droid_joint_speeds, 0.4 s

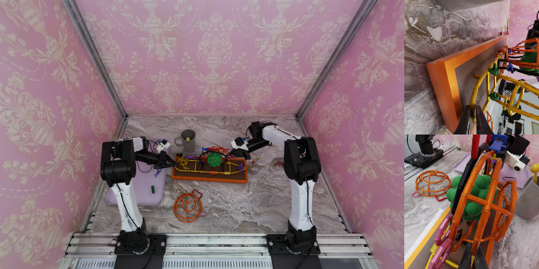R joints 13 126 94 -64 -66 -105, 358 -73 122, -23 89 -40, 95 30 11, 5. L joints 8 123 75 -57 61 25, 348 205 60, -1 -88 -48, -13 -47 87, 8. Camera -120 58 882, 63 0 -78, 0 -100 0

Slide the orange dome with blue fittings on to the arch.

[0.00, 0.00, 0.00, 0.00, 0.00, 0.00, 1.00, 0.00, 0.00, 0.00, -0.01, 0.00, 0.01, 0.92]
